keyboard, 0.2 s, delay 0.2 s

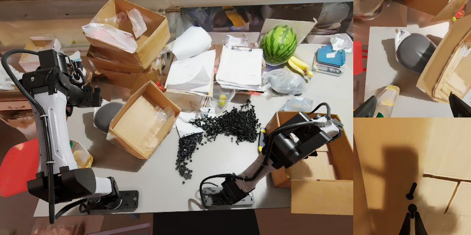R 478 820 334, -1 100 -1, 100 1 -3, 5. L -328 553 439, -4 88 48, 100 1 6, 92. Camera 865, -2 83 55, 100 2 0

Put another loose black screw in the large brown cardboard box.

R> w1 z10
